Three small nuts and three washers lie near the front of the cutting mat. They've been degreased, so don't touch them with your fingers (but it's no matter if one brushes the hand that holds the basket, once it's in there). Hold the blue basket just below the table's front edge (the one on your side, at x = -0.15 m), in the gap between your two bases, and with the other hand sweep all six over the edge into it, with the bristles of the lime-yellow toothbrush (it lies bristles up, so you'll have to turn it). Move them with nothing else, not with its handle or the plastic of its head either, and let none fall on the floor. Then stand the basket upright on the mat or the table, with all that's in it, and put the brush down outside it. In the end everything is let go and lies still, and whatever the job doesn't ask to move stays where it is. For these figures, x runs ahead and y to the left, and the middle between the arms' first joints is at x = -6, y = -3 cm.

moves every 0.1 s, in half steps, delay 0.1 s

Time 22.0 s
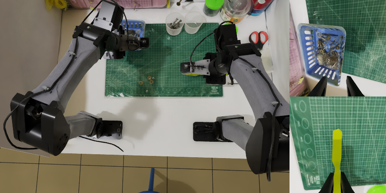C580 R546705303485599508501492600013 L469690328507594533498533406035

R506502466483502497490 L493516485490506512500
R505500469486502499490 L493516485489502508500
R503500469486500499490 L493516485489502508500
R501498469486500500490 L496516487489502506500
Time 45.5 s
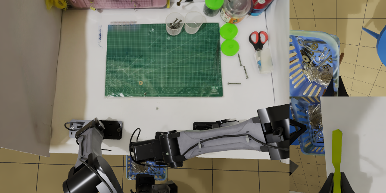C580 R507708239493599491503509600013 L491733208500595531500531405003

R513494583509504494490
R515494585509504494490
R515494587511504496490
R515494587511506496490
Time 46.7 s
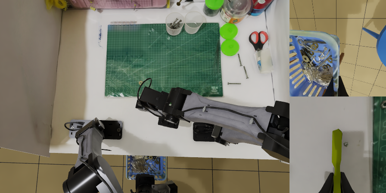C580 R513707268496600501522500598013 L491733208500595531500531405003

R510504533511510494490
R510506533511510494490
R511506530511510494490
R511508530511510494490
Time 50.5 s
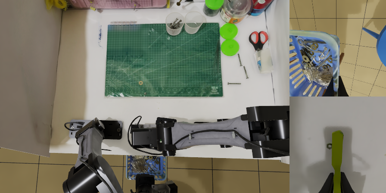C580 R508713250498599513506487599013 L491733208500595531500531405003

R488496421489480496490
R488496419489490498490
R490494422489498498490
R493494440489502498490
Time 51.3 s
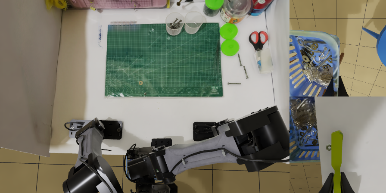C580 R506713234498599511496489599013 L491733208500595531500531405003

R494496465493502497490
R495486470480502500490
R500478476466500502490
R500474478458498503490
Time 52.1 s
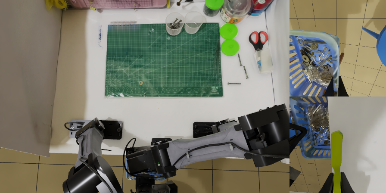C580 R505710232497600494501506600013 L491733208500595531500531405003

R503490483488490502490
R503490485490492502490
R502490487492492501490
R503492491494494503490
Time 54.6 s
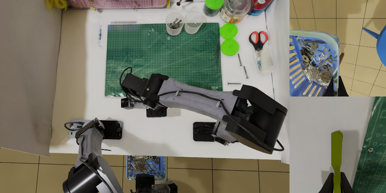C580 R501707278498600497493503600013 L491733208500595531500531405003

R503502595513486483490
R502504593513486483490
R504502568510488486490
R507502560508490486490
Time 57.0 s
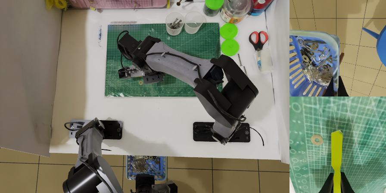C580 R500709306508599509482492598013 L491733208500595531500531405003

hold
hold
hold
hold
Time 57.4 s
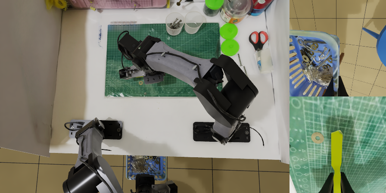C580 R500709306509599509482493598013 L491733208500595531500531405003

hold
R500508500
R500518500501498504490
R505518493
R508518486
R510514474
R506506466501498506490
R507502458501498506490
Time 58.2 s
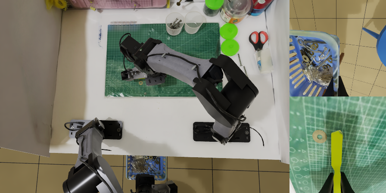C580 R502711305509599509483493598013 L491733208500595531500531405003

R509502448
R506502444501500504490
R505500446
R503500449503508506490
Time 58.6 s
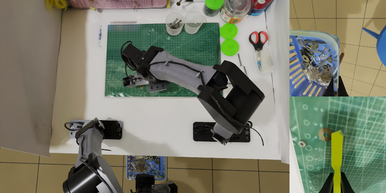C580 R504712298510599508482494598013 L491733208500595531500531405003

R503500449503512506490
R503500451503516506490
R504500455501516506490
R503500461501514506490
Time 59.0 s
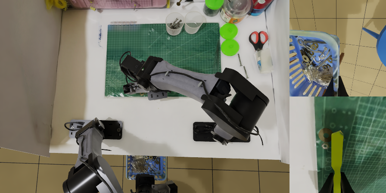C580 R504712291510599508487493599013 L491733208500595531500531405003

R504500465501512506490
R504502467501510506490
R504502467501510506490
R504504467501508506490
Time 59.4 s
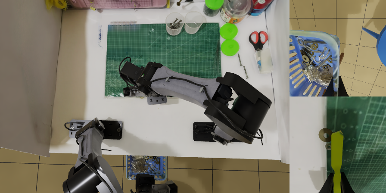C580 R504712288511599508492492599013 L491733208500595531500531405003

R504504467501506506490
R504506465
R502508465
R502506463499502504490
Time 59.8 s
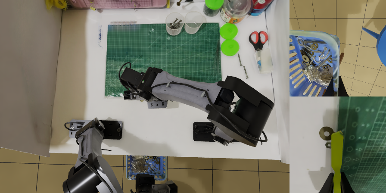C580 R505712284511599509494492599013 L491733208500595531500531405003

R504506463498502502490
R503504459
R504504455500502502490
R509504446
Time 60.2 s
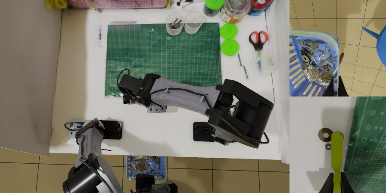C580 R504712280511599510494491599013 L491733208500595531500531405003

R510504441
R514504439
R513504437
R515504434
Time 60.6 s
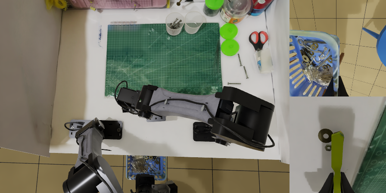C580 R504713273511599511492489599013 L491733208500595531500531405003

R514504432494504501490
R517502434494504501490
R517502434494506501490
R518502432494506501490
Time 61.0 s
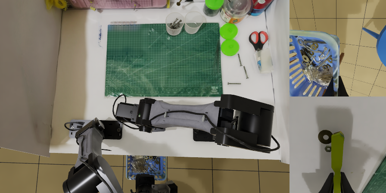C580 R503713264510599512492489599013 L491733208500595531500531405003

R520502431494506499490
R520502431494506499490
R520500429494506499490
R516500420494506499490
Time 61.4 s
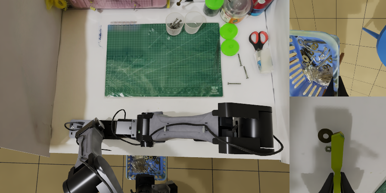C580 R503713255510599512491489599013 L491733208500595531500531405003

R513500410496508499490
R510500431496508499490
R505498434496510499490
R499498437496510499490
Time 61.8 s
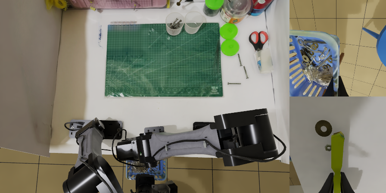C580 R503713244510599511491489599013 L491733208500595531500531405003

R498496433496508499490
R501496437494506499490
R503498449496508499490
R507498458496508499490
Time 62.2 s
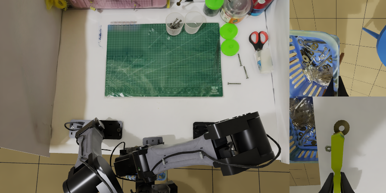C580 R502713235509599511492490599013 L491733208500595531500531405003

R506498462496506499490
R507498472496504499490
R506490479482504499490
R507482483469504499490
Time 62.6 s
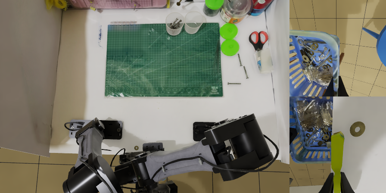C580 R502713231509599510493491599013 L491733208500595531500531405003

R506478487464502500490
R506474491462498505490
R510480488470494505490
R516488485480492502490
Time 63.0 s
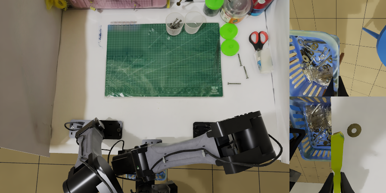C580 R501710232509600496498505600013 L491733208500595531500531405003

R516496485486492500490
R514498487490494502490
R514498489492496501490
R513498492492496501490
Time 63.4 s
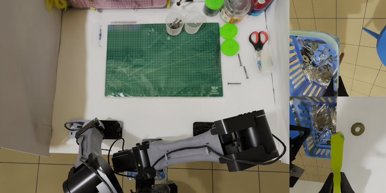C580 R502710231509599493496508600013 L491733208500595531500531405003

R509496492494496503490
R501496494494498503490
R499498496
hold
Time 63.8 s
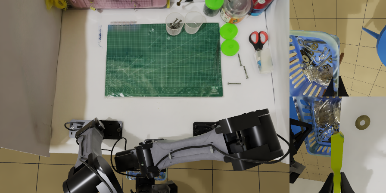C580 R503709230509599490494510599013 L491733208500595531500531405003

hold
R496500499
R494500499
R494500499
R496500499
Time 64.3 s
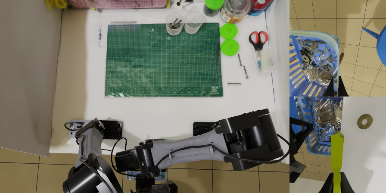C580 R503709230509599490494511599013 L491733208500595531500531405003

hold
hold
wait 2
R490492524509492496490
R480486546517484495490
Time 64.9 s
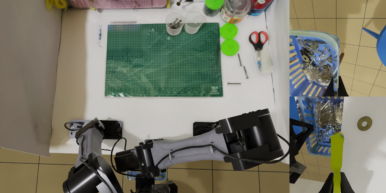C580 R503709230509599490494511599013 L491733208500595531500531405003

R479486542517484495490
R489492532515488491490
R506500521510490490490
R511502516510494488490
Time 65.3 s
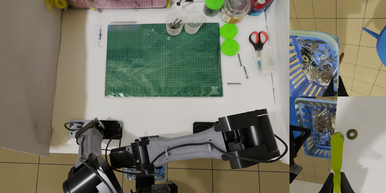C580 R499707233507599493489508599013 L491733208500595531500531405003

R509502515508496490490
R507502515508498490490
R506502511507498493490
R503500508505500495490
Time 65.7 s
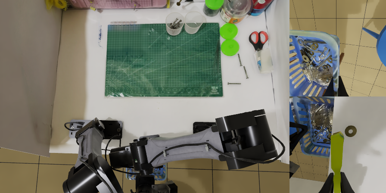C580 R500708234511599496487505599013 L491733208500595531500531405003

R501498504
hold
hold
hold
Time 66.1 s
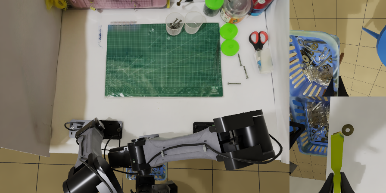C580 R500707235512599497487504599013 L491733208500595531500531405003

hold
R506500523
R512498547
R520494570
R532492578502498498490
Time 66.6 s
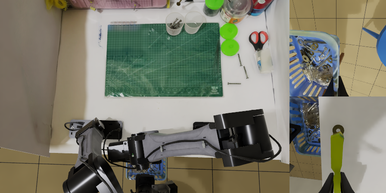C580 R500707241512599497491504599013 L491733208500595531500531405003

R540490578
R540492578502494498490
R542496578502492498490
R542498576503492495490
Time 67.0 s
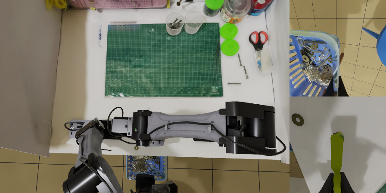C580 R503706255512599497494503600013 L491733208500595531500531405003

R542498574503492495490
R540500574504492497490
R540502576504492497490
R540504574504492497490
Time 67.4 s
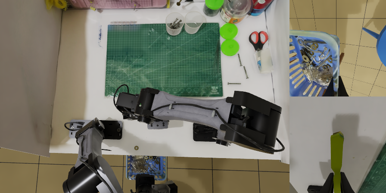C580 R507706269514599499496502600013 L491733208500595531500531405003

R538508575503492495490
R535510571503492495490
R524510546504492497490
R518512542504492497490
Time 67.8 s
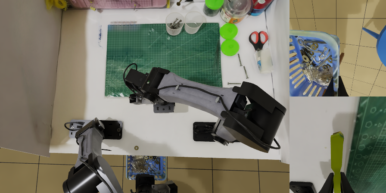C580 R513706281516599500497501600013 L491733208500595531500531405003

R509512541504494499490
R508514543
R501510542
R494506538505496505490
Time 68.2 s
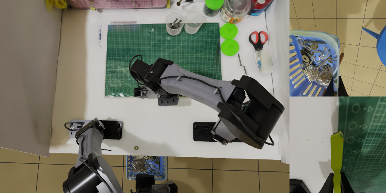C580 R517708286520598499497501600013 L491733208500595531500531405003

R490504534507496505490
R489504530507496505490
R489504530507498505490
R489504528505498507490
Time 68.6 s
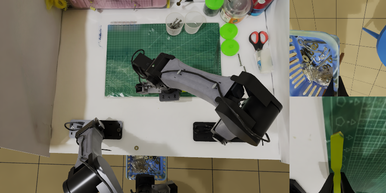C580 R517708289521598500496501600013 L491733208500595531500531405003

R489504530505498507490
R489506528505498507490
R487504521505498505490
R487504517505498507490
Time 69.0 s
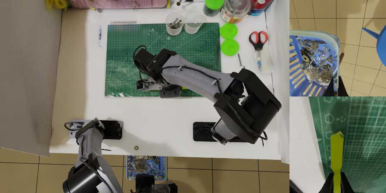C580 R518709292521598500496501600013 L491733208500595531500531405003

R486502513505498507490
R486502513505498507490
R486502511505498507490
R486502511505500505490
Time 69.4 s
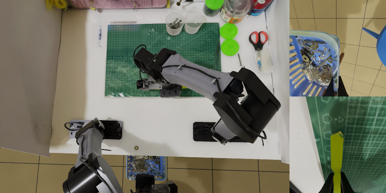C580 R517709292520598501496500600013 L491733208500595531500531405003

R489502508505500505490
R491502506
R494500503
hold
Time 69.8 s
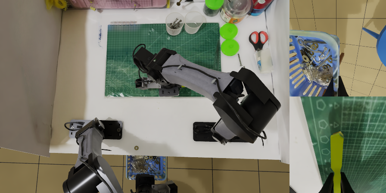C580 R516709293518598503496498600013 L491733208500595531500531405003

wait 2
R502506500
R502512500
R502512498
R503518495
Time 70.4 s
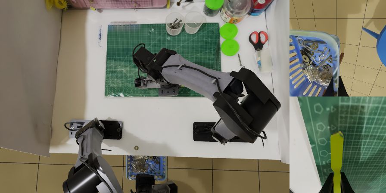C580 R515709294517599504496497600013 L491733208500595531500531405003

R507522493
R511522492
R512520490
R514516487497500494490
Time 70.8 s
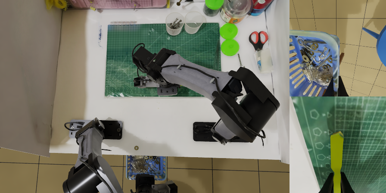C580 R514710295516599505496496600013 L491733208500595531500531405003

R514514487497500494490
R516514487497500494490
R516514487497500494490
R512510490
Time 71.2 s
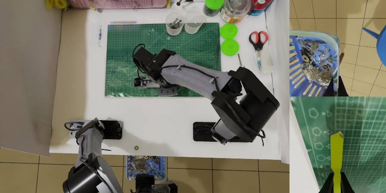C580 R516711294517598504496497600013 L491733208500595531500531405003

R505506495
hold
hold
R502502498500500498518
R502502498500500498518
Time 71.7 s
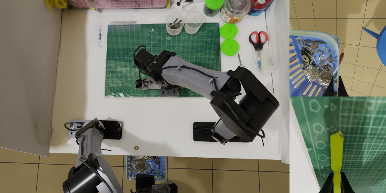C580 R516712294518598504495497600014 L491733208500595531500531405003

R502500498500500500515
hold
hold
hold
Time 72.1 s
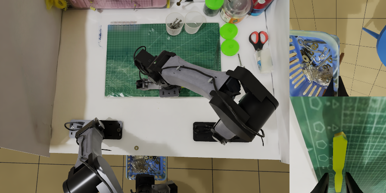C580 R517712293519598503495497600029 L491733208500595531500531405003

R496498501
R496498501
R498498500
R498498502
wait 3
R498498500499500514500
R498496500499500527500
R498494500499498541500
R491492504497496551500
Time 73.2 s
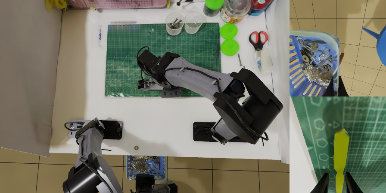C580 R518713293511599504498496600029 L491733208500595531500531405003

R481492505497492553500
R474494505497488551500
R470494503499488539500
R472494503499488527500
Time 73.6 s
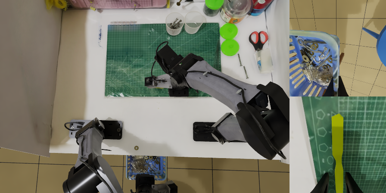C580 R519712293491600503499497600029 L491733208500595531500531405003

R474494503499490518500
R480494503500492514500
R486494502500494510500
R488494502499494508500
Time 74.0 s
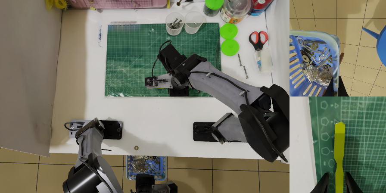C580 R517712293487599502496498600029 L491733208500595531500531405003

R490496502501496508500
R492496501501498506500
R496496503
hold
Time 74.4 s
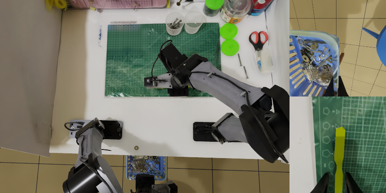C580 R516712293483599502495497600029 L491733208500595531500531405003

hold
hold
hold
R500500500500500498470
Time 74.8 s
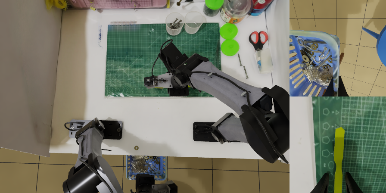C580 R516712293483599502495497600029 L491733208500595531500531405003

R500500500500500498470
R500500500500500498488
R500500500500500500488
R500500500500500500488
